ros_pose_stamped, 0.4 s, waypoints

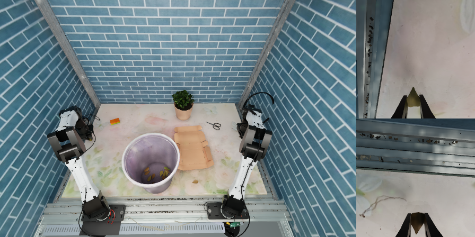R 422 -492 39, 1 -14 -99, -100 -9 1, 17. L 415 509 36, 0 0 -100, 35 -94 0, 15. Camera -125 -45 883, 64 -2 -77, -1 -100 2
right_pose: {position: {x: 0.4222, y: -0.4919, z: 0.0391}, orientation: {x: 0.737, y: -0.671, z: 0.052, w: 0.051}}
right_gripper: {position: 0.0167}
left_pose: {position: {x: 0.4148, y: 0.5087, z: 0.0358}, orientation: {x: 0.984, y: 0.177, z: -0.003, w: 0.001}}
left_gripper: {position: 0.0151}

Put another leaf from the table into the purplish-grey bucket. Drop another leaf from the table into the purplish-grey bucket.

right_pose: {position: {x: 0.3662, y: -0.3825, z: 0.1364}, orientation: {x: 0.810, y: -0.580, z: 0.077, w: -0.027}}
right_gripper: {position: 0.0000}
left_pose: {position: {x: 0.3616, y: 0.4181, z: 0.1414}, orientation: {x: 0.993, y: 0.092, z: 0.079, w: 0.010}}
left_gripper: {position: 0.0000}
